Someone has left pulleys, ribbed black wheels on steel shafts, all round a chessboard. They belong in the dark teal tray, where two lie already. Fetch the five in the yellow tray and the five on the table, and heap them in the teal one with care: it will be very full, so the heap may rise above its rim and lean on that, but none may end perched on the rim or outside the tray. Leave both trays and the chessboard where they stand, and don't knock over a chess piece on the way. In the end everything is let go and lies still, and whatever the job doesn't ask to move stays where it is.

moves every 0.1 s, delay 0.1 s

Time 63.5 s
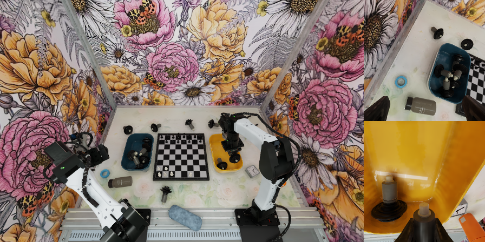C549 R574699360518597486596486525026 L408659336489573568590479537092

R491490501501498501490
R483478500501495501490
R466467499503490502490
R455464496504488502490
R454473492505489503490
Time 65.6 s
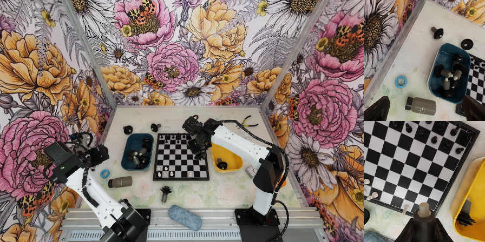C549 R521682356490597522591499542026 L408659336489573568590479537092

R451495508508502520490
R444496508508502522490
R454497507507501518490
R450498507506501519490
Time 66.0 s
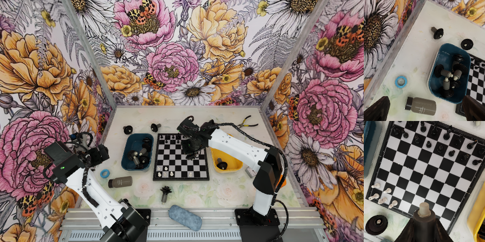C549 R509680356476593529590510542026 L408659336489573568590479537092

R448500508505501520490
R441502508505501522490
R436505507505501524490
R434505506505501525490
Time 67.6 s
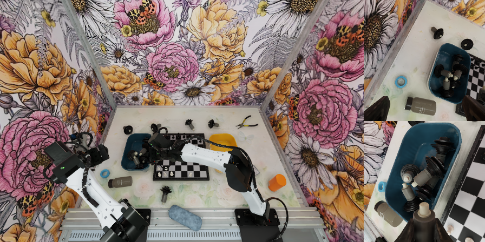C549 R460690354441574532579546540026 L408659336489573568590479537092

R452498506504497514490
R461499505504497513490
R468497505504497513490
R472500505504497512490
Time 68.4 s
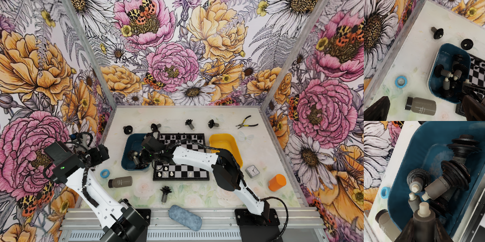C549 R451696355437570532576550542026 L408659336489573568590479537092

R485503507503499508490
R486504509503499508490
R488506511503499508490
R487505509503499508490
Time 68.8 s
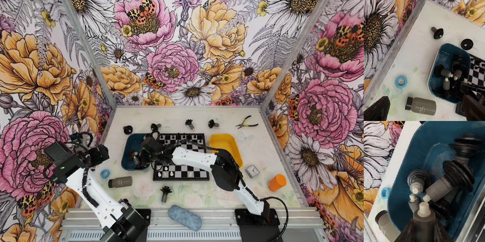C549 R450697355436570532576550542026 L408659336489573568590479537092

R487504507502499507490
R488504507502499507490
R488503507502499507490
R488503507502499507490
R488503507502499507490
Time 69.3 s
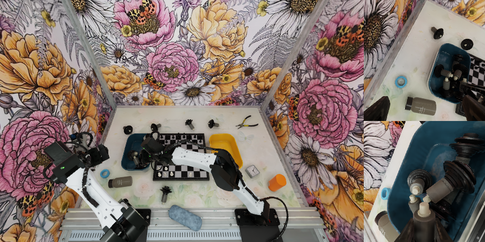C549 R449698355435569532575551542026 L408659336489573568590479537092

R489501506502499506490
R492498506502499506490
R493498505503500505490
R493498505503500505514
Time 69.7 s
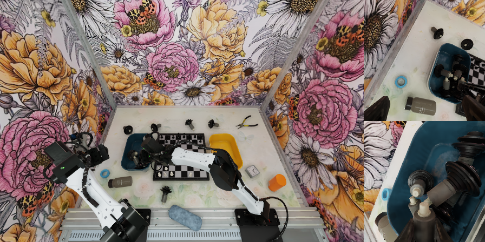C549 R448699355434568531574553542026 L408659336489573568590479537092

R494498504503500504513
R496498503502500502512
R499497501
R500497500
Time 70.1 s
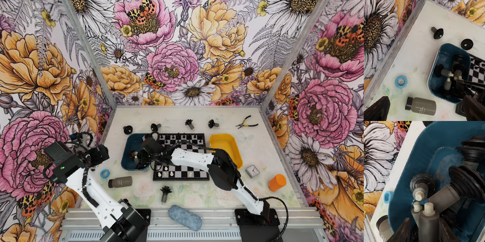C549 R447699356431565533572555543038 L408659336489573568590479537092

R500497500
R500497500
R500497500
R500497500
R500497500
R500497500
R500497500
R500497500
R500497500
R500498500
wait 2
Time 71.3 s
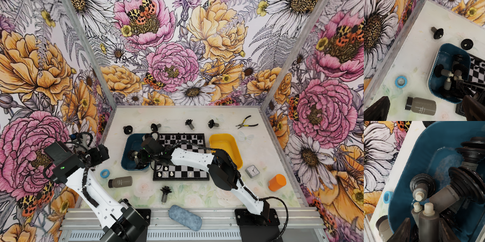C549 R447699356432565533572554544038 L408659336489573568590479537092

hold
R509492498
R517486496
R531483495500502500500
R541475495
R540472498501503502500
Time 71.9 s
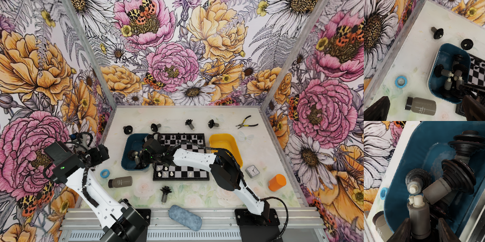C549 R452699354433567532574552543038 L408659336489573568590479537092

R541477502500503501500
R541483503500502499500
R546491500499501496500
R549494498497500493505
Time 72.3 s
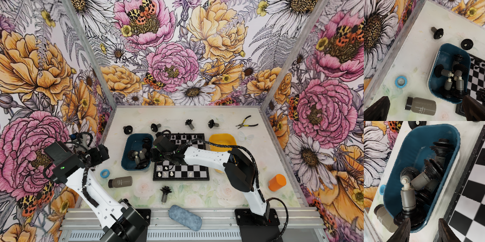C549 R465694355436569534576551540038 L408659336489573568590479537092

R550497496495498490505
R552500494494497488500
R539503492494497490500
R541507490493497488500
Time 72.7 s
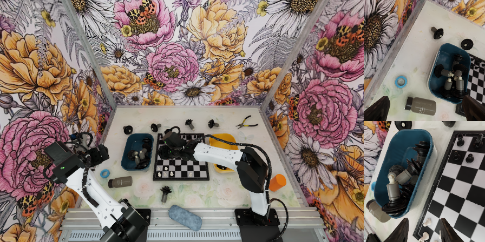C549 R479691358443575534581545538042 L408659336489573568590479537092

R544508489491496487500
R553508489489496485500
R543505490491497489500
R544505488491497488500
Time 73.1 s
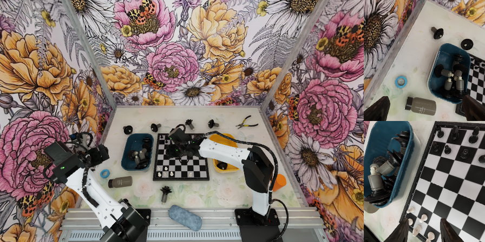C549 R489692358450582529584538537042 L408659336489573568590479537092

R546507486489497487500
R553508485487497485500
R543505488490498489500
R543502487489498490500
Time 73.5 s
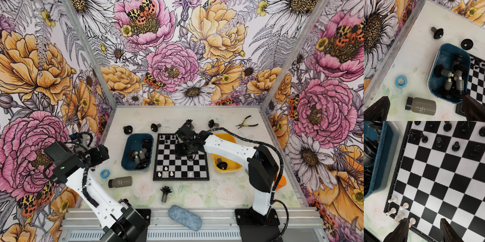C549 R503694358462590521589529535042 L408659336489573568590479537092

R543500486488498490500
R551500486486498489500
R540499488489499492500
R540497487488499492500
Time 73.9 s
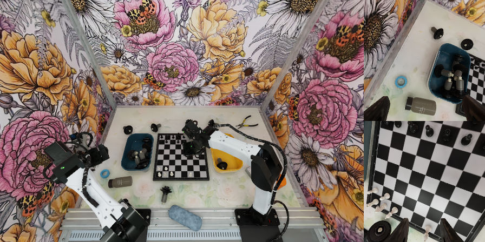C549 R515695358472595513592523532042 L408659336489573568590479537092

R541496485487499492500
R548497485485500491500
R539498486487500493500
R539499484486501494500
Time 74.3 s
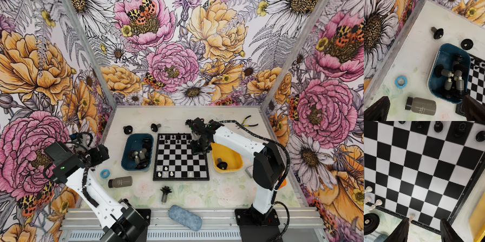C549 R525695359478597506594519530042 L408659336489573568590479537092

R540499482485501494500
R547500483483502494500
R538499484486502495500
R537500483486503496500
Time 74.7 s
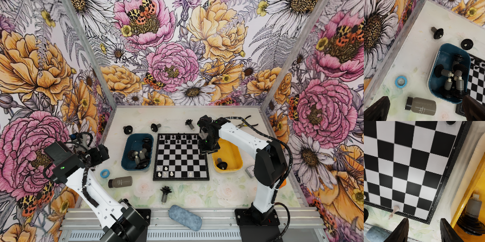C549 R537696359484599497596516525042 L408659336489573568590479537092

R538502481486504497500
R542503481486506497500
R537503481487506497500
R532505477488505498500
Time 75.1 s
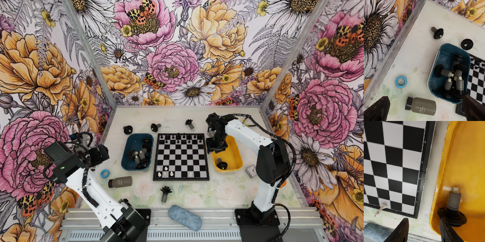C549 R549696361487599491598514517042 L408659336489573568590479537092

R526506475489505499500
R525506475490505499500
R523505478491505500500
R518504480492504500500
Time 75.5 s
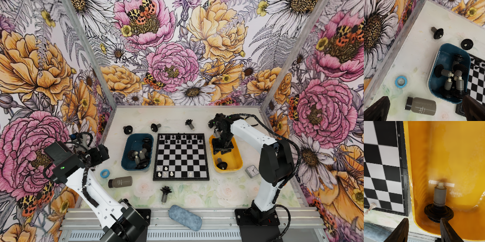C549 R556698360488599488598514512042 L408659336489573568590479537092

R515504480493504500500
R513504481493504501500
R513504480493504501500
R512503482493503501500
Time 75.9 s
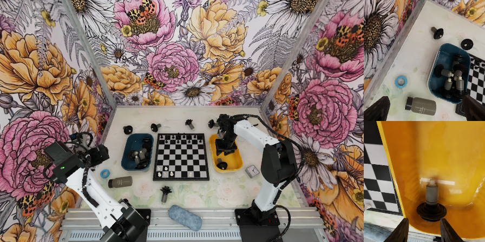C549 R559699359488598488599513509042 L408659336489573568590479537092

R511503481493503501500
R508503481493502501500
R506502480493502501500
R504502481493501501500
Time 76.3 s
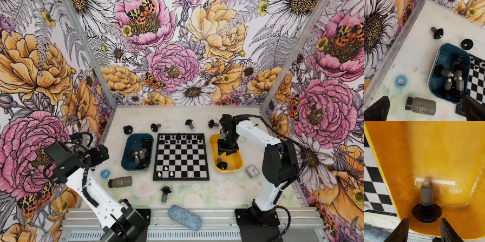C549 R561699360487598488599514506042 L408659336489573568590479537092

R503501480493501501500
R503501480493501501500
R504501480493501501500
R503500483494501500500
R502500488495501500500
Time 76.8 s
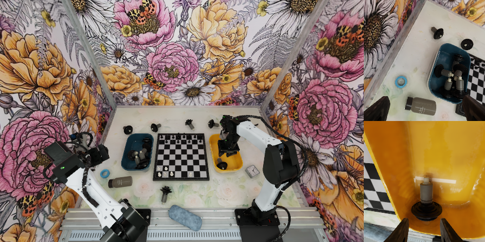C549 R562700357486598486599514506042 L408659336489573568590479537092

R501500492496500500500
R501501495
R501501498
hold
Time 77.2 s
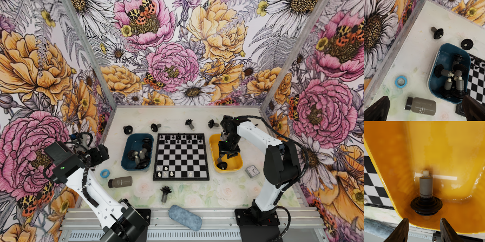C549 R562699355486597482599515505042 L408659336489573568590479537092

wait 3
R498512503
R496522506
R494536508
R492545510
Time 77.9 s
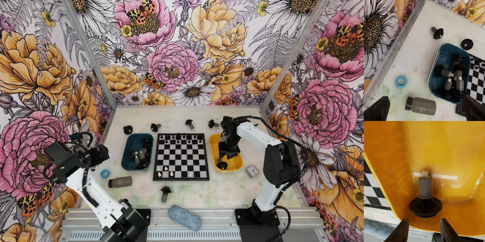C549 R562703355486597481599515505042 L408659336489573568590479537092

R491542509
R491535509503499501500
R491524509504499501500
R492518508503499501500
